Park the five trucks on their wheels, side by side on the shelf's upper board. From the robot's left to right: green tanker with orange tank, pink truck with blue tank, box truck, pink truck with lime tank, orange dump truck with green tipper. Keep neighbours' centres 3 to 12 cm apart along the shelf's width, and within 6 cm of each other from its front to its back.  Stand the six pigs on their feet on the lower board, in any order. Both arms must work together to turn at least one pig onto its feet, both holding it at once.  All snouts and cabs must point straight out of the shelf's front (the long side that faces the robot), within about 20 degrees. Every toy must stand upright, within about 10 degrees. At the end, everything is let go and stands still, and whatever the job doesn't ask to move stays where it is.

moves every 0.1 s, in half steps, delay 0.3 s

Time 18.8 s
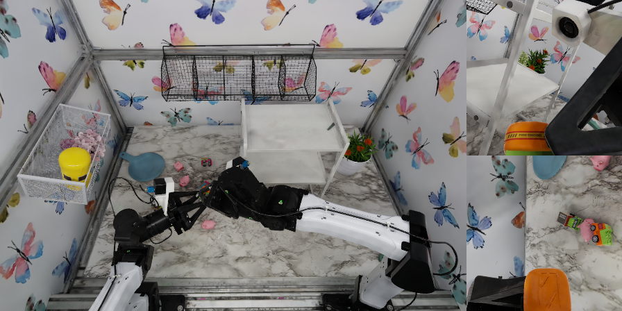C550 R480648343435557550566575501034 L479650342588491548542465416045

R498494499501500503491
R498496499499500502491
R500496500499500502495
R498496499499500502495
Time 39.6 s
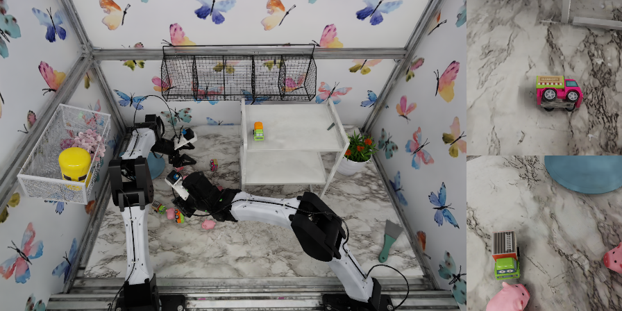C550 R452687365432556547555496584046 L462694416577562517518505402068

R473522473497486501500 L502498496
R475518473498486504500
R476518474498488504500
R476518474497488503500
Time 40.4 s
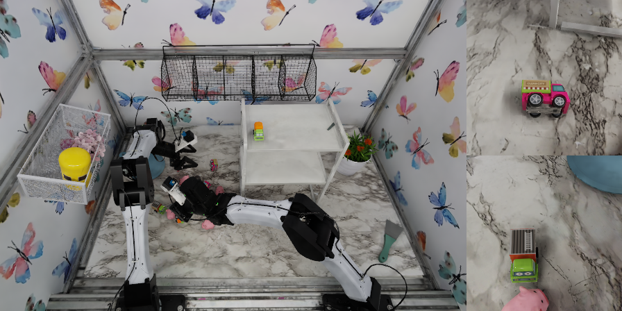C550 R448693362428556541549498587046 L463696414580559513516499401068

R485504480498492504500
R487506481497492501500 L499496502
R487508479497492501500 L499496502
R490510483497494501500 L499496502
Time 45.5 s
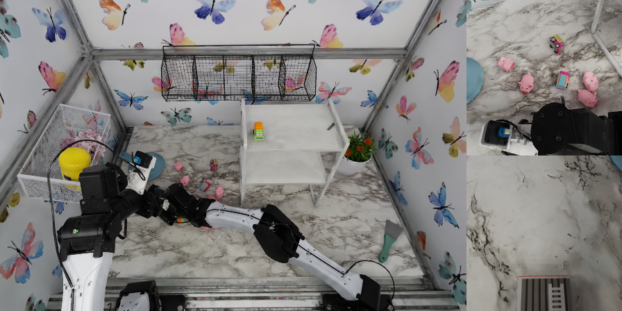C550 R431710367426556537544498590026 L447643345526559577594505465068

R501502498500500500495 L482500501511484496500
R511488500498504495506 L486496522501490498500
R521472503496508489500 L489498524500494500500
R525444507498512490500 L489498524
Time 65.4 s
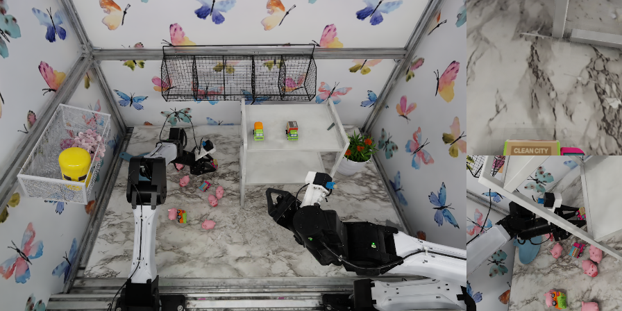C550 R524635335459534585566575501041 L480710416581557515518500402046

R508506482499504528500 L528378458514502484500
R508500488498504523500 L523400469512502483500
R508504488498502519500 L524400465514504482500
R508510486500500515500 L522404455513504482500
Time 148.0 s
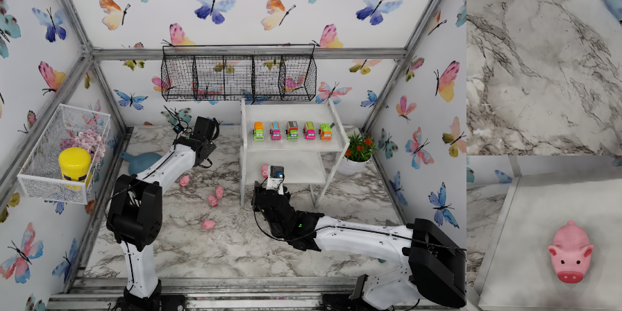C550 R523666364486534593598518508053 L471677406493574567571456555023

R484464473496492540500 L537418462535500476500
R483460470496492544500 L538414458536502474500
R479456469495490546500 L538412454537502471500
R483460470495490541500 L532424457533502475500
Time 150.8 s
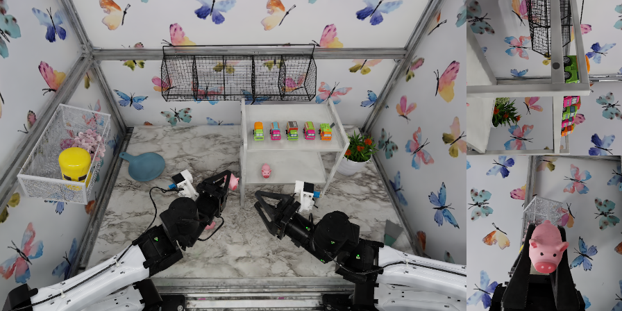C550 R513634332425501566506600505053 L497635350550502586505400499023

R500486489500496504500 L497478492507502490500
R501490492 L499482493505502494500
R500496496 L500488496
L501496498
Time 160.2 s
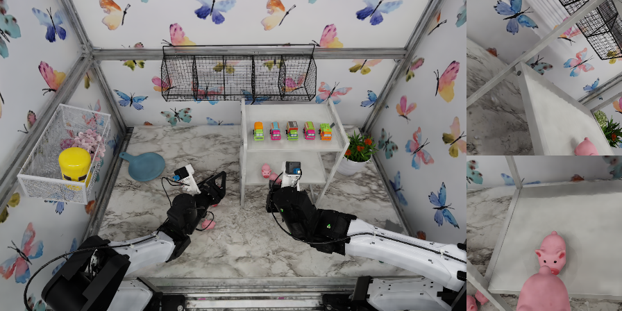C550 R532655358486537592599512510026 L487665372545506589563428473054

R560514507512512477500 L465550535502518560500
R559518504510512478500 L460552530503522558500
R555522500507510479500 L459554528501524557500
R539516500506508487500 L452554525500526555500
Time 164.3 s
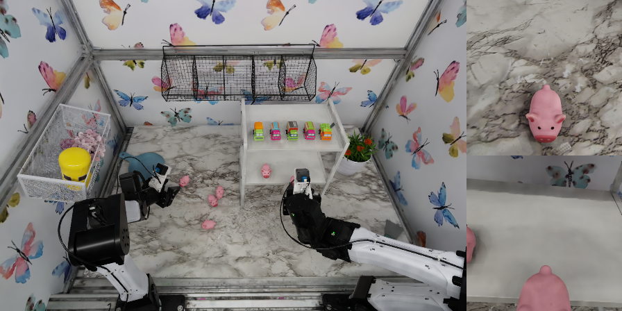C550 R547664364505531595599489498026 L444701386548550572583500445054

R478490554506496507500 L512512536506494501500
R484498552505498504500 L513514534504494502500
R488504543 L515514531
R485500535503496503500 L514510528504494502500
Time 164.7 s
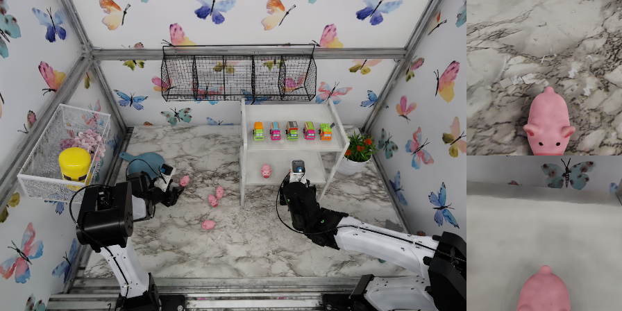C550 R547667371507531595599489496026 L446707390548550572583500444054

R483498529505496504500 L512508527504496502500
R484500526 L510508522
R484500521503496503500 L508506521
R486500518 L511506520
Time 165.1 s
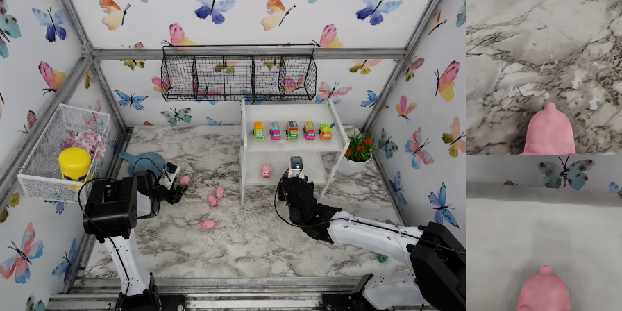C550 R548670376509532594599488495026 L449710394549550572583500444054

R487500514 L508504517
R487500514 L509506515
R488500512 L509506515502496501500
R489502510 L507504514
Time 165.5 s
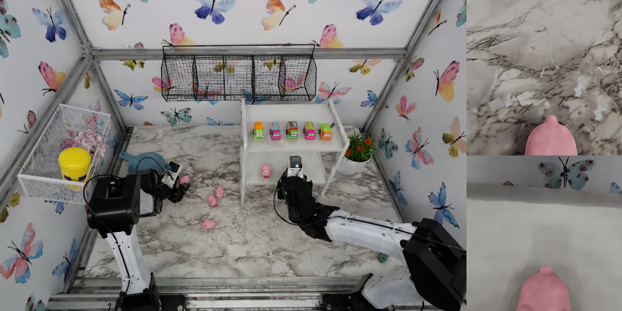C550 R548671378509531595599488494026 L450712396549550571583500444054

R489500510 L504502511
R489500510 L501498507
R490500509 L502498505
R490496507 L502498505
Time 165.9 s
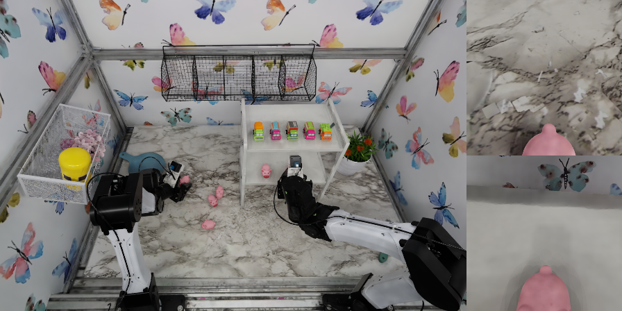C550 R548670378509531595599489495026 L451713398549550571582500443054

R491494505 L502498505
R494494504 L502500505
R497496501
hold
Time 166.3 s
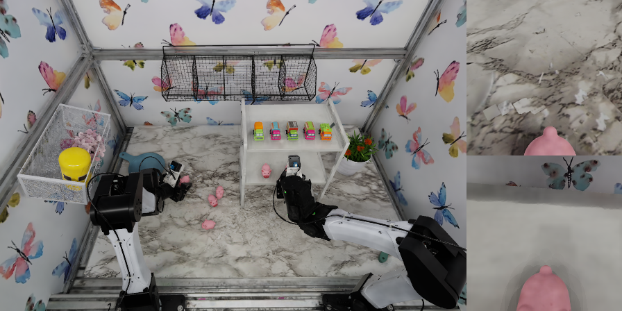C550 R547671379507531595599489496026 L452713398549550572583500444054

hold
hold
L502502496
L502502496
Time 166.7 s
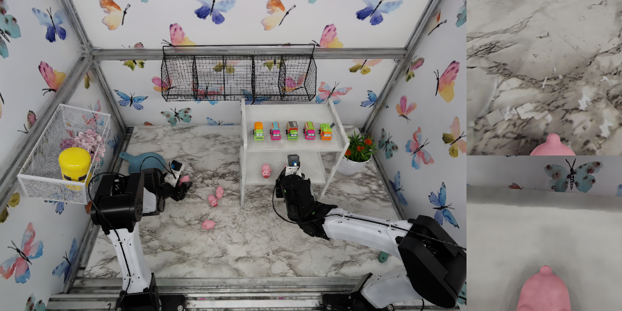C550 R546671379507531595599489496026 L452712399547549573584501445054

L502502496
L500502496
hold
R502498501498500499518 L500502496498500499495
R502498501498500499518 L500502496498500499495
R503500499498500499512 L501502498498500499491
R503504499 L501500498498500499491
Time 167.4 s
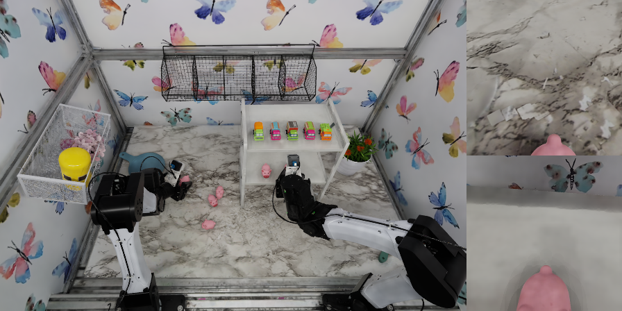C550 R546671379507531595599489496029 L452712399547549573584501445054

R503504497 L501500498498500499491
R503504499 L501500498498500499491
L501500498498500499491
L500500500500500500491
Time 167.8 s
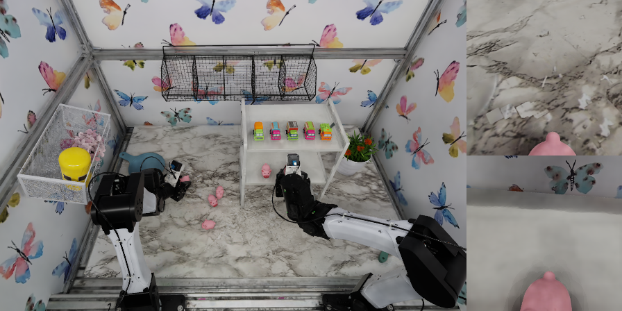C550 R546670380507531595599489496043 L452713399547550573584501445042

L500498500500500500491
L500498500500500500491
L500498500500500500491
L500498500500500500491
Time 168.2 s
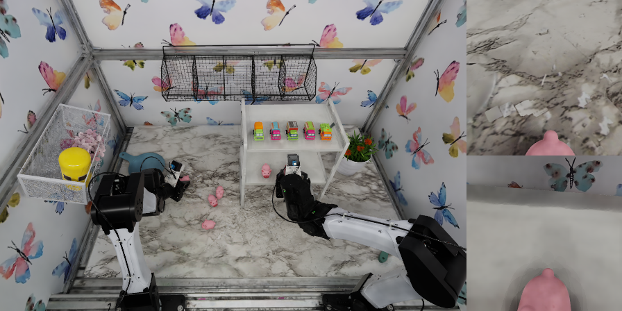C550 R546671379507532595599489496043 L452713398547550573584500445030

L500498500500500500491
L500498500502500501495
L500498500502500501495
R502502496 L497494483487496499495
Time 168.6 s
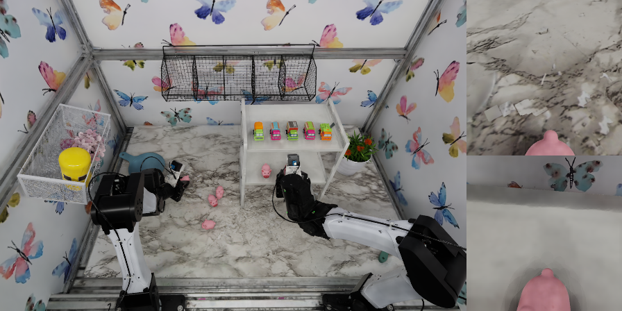C550 R546671379507532595599489497043 L452713398547550572584500445025

R503506493500502500500 L493490466474492499506
R506508487 L486474443465486500500
R505508483499504497500 L479464429462482501500
R507510479 L480470432465482500500
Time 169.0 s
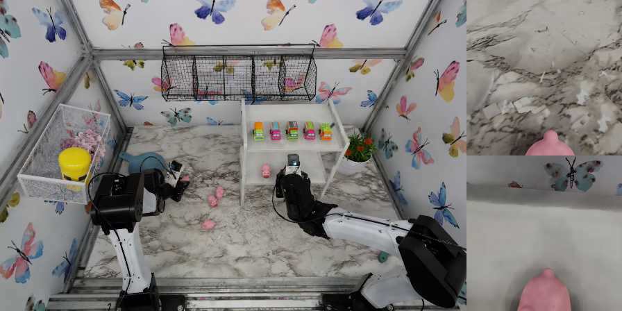C550 R546671379507532595599489497043 L452713397547552571584498446025

R509510475 L478478427467480501500
R511512470497504497500 L477486418466478502500
R512510468497506497500 L475484408468476503500
R511508461495504496500 L473480409470470504500
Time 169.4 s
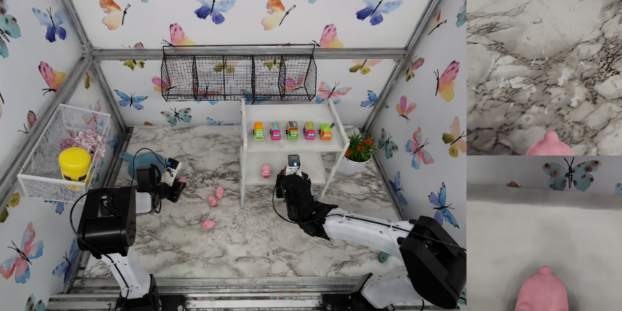C550 R547671379507532595599488496043 L450704389543560567587492452025

R507508455495502496500 L473482409468464503500
R509512460494502495500 L476496426472468505500
R507510459494498495500 L494510436467466505500
R503506458491494496500 L514522443464462506500
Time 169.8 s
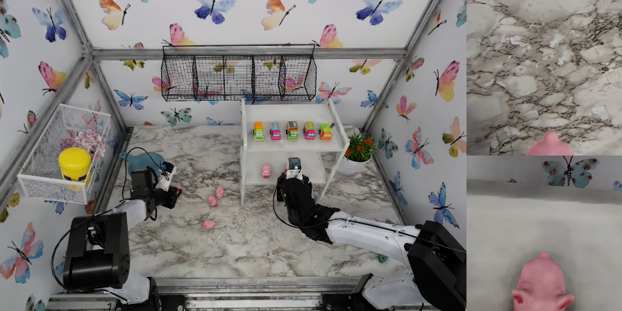C550 R547670375507532594599488496043 L448698377535568564592487463025

R502502455490490498500 L540528454464462508500
R503498460489488500500 L552526466469460510500
R503504469489488500500 L539518482475464511500
R502510475487486499500 L540508494485464513500
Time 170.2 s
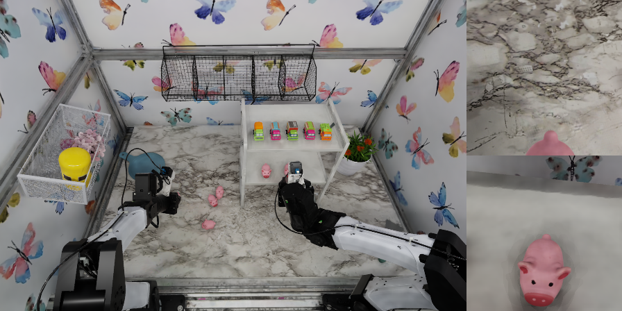C550 R546668370505534594599488499043 L450698367526577558596485477025

R503510479489484500500 L545504498491466516500
R505508483489484500500 L554504496495468517500
R509506484489484500500 L561500492499470517500
R511512485488484497500 L555496489505468518500
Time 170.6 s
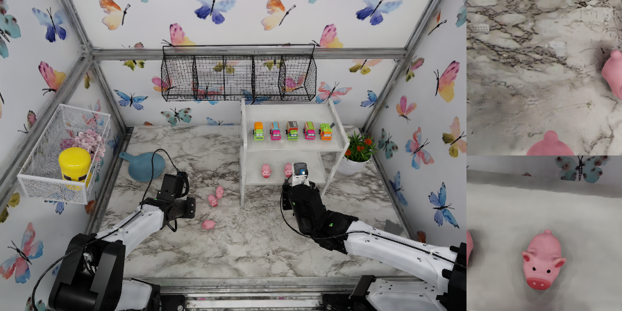C550 R547665366499536593599490505043 L462701362517585549599487489025

R509514484488484497500 L556492488508468517500
R504516486491486496500 L530492496509472515500
R502514486491486496500 L528488495514474513500
R503514484491486496500 L535486489518478513500
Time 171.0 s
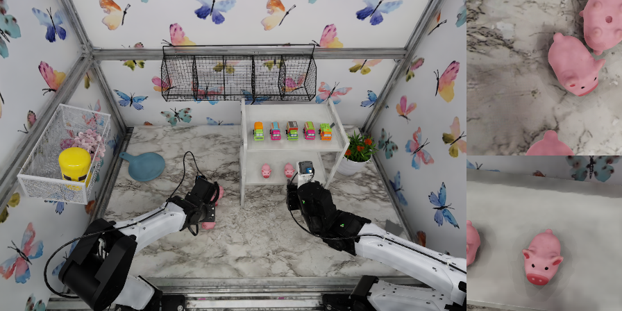C550 R548663364492539592599494511043 L476702358508587548600494495025

R507510484492484499500 L554484482520480513500
R506508487494486499500 L542484490517484510500
R504510486495488498500 L533482495521484507500
R502514486493488497500 L529482493521486507500
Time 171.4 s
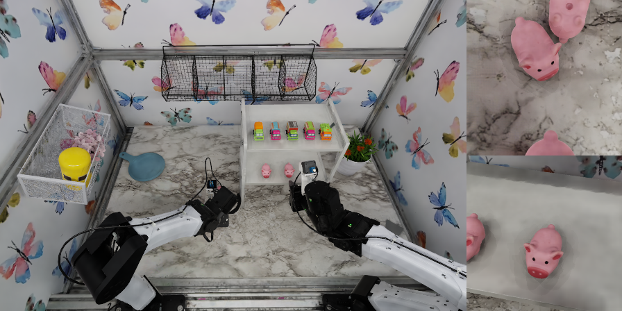C550 R549662363486541590598495517043 L485702354501585553600499501025

R505512485493488497500 L542480488524490506500
R509508484495488498500 L555480485524494504500
R514500484497490501500 L560482489531492505500
R516494483499490502500 L563484495535490505500
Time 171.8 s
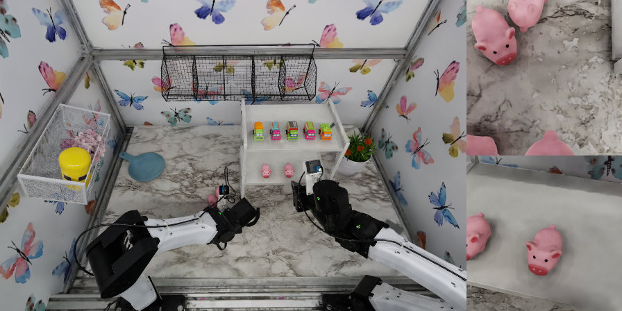C550 R550660362481542589598497522043 L494701350499581559600500503025

R515498487500492500500 L551486503533490504500
R507508490499492497500 L542490519536486503500
R499518493495494496500 L534492533539484502500
R496524494494494495500 L533494539539484502500
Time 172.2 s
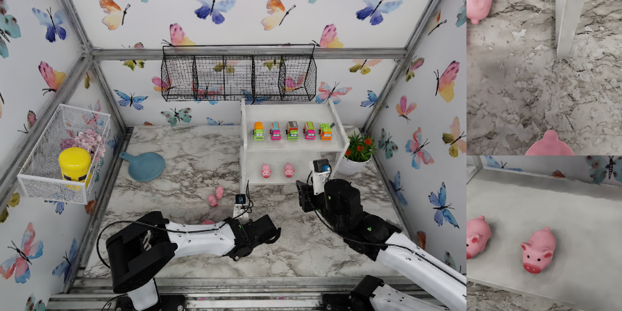C550 R554657360478540589597500524043 L506700345500575567600500500025

R498522495495496496500 L521492531530486500500
R497520497495498496500 L516488527528488501500
R499520497495498496500 L515488526526490501500
R499516497 L513494525524490504500
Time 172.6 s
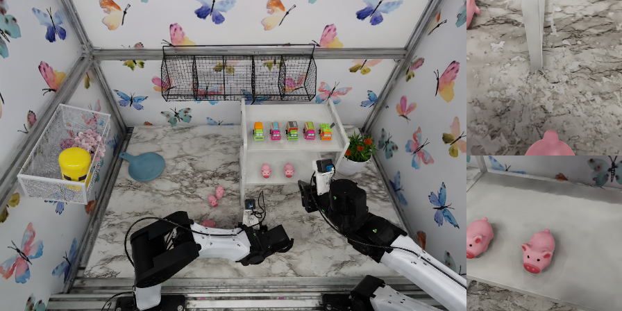C550 R554656360475540588596501526043 L512703347496566575600500505025

R499514497 L512500523522492505500
R500508500 L513498521522492505500
R500504500 L511496520520492504500
L512496518520492504500
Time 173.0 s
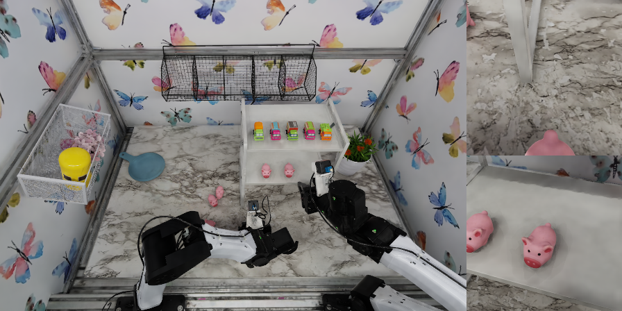C550 R554658359475541588596500527043 L515703350494559580600499508025

L508494517518492504500
L502492514515494505500
L500490511514496504500
L498490510511496505500
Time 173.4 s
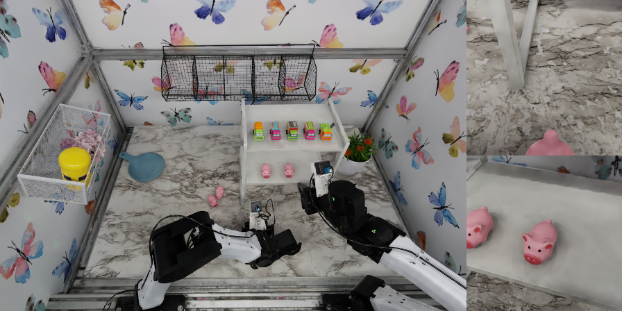C550 R554658359475542587596500528043 L517705351493555583600499510025

L497492507510496507500
L495492506508496508500
L496494505506496505500
L497496503505498504500
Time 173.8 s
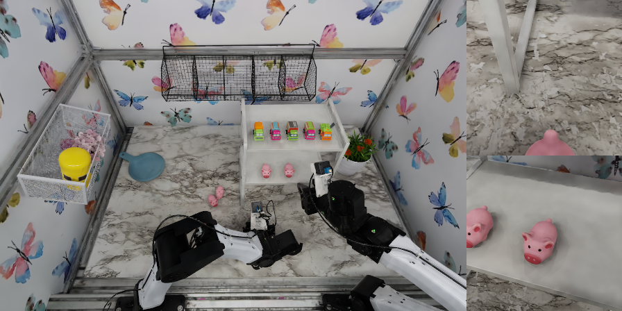C550 R554658359475542587596500528043 L518704352492553584599498510025

L495500502
hold
hold
hold
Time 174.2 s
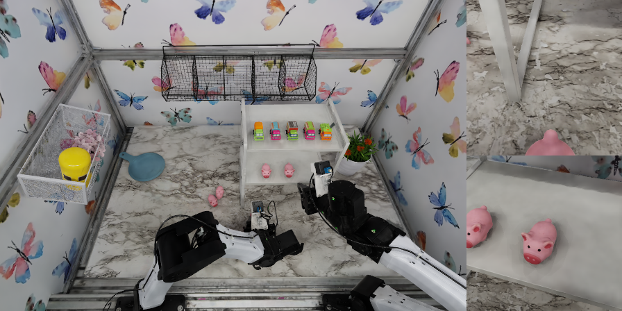C550 R554658359475542587596499528043 L518703353491550586599499512025

hold
L504512502499500497500
L510524502501500494500
L505538502500500496500
L504544502499500497500
L498538499
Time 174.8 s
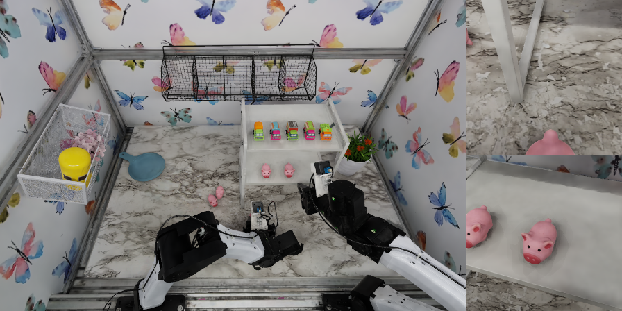C550 R554658359475542587596499528043 L517704353490549586599500512025

L495534498500500500500
L493522497
L495514498
L496506498
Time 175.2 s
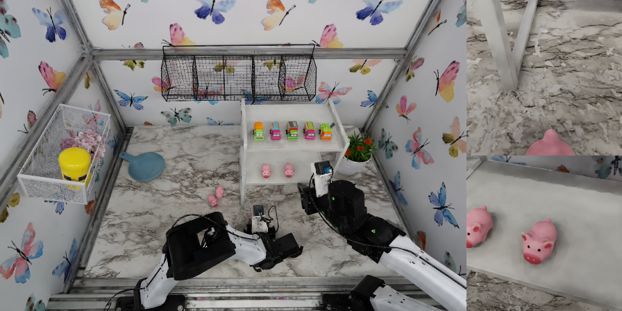C550 R554658359475542587596499528043 L518710353489550586599500512025

L496506498
L495506498500500500521
L495506498500500500521
L495504498500500500513
